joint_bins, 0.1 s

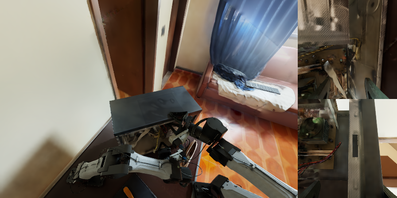R joints 39 55 40 11 -23 -90, 227 -77 327, 46 89 -5, 4 4 100, 81. L joints -87 135 105 -70 -65 -16, 177 -64 104, 90 13 -42, -40 -15 -90, 54. Camera -103 10 804, 69 5 -72, 10 -99 3

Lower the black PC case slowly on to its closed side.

128 128 129 127 128 128 226 128 128 128 128 128 128 151
